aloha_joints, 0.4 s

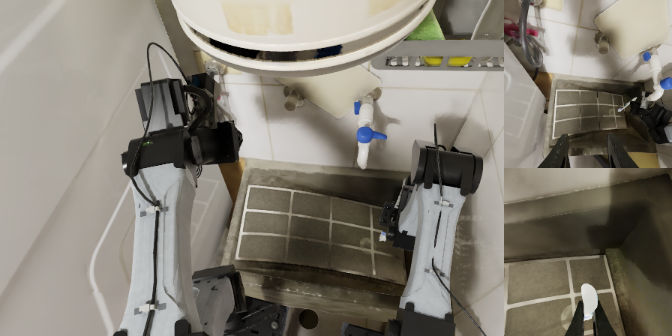R joints -3 164 58 58 -4 4, 425 -160 18, 67 4 -74, -5 -99 -10, 10. L joints 24 52 50 -46 22 5, 260 203 468, 72 -9 -69, 10 -97 23, 38. Camera -108 -26 969, 51 27 -82, 28 -95 -14
[0.425, 0.906, 0.879, -0.811, 0.392, 0.079, 0.42, -0.047, 2.866, 1.013, 1.013, -0.067, 0.075, 0.11]

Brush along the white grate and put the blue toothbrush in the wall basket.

[0.292, 0.960, 0.696, -0.710, 0.286, 0.337, 0.45, -0.120, 2.895, 1.049, 0.981, -0.134, -0.041, 0.00]
